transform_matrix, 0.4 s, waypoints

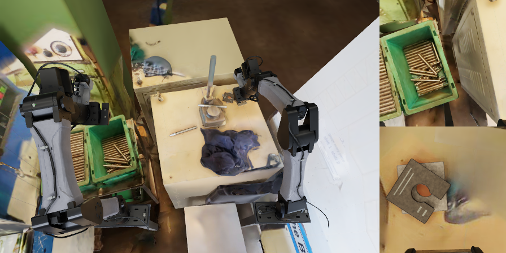R 504 -199 64, 35 10 -93, 29 -96 1, 45. L 276 353 303, 45 -1 -89, -1 -100 1, 92. Camera -89 45 908, 46 0 -89, -2 -100 -1
right matrix: 0.892 0.286 0.350 0.504 0.268 -0.958 0.098 -0.199 0.363 0.007 -0.932 0.064; gripper: 0.045
left matrix: 0.893 -0.007 0.451 0.276 -0.001 -1.000 -0.014 0.353 0.451 0.012 -0.893 0.303; gripper: 0.092

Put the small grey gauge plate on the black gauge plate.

right matrix: 0.864 0.391 0.318 0.520 0.366 -0.921 0.138 -0.177 0.347 -0.002 -0.938 0.057; gripper: 0.000
left matrix: 0.893 -0.007 0.451 0.276 -0.001 -1.000 -0.014 0.353 0.451 0.012 -0.892 0.303
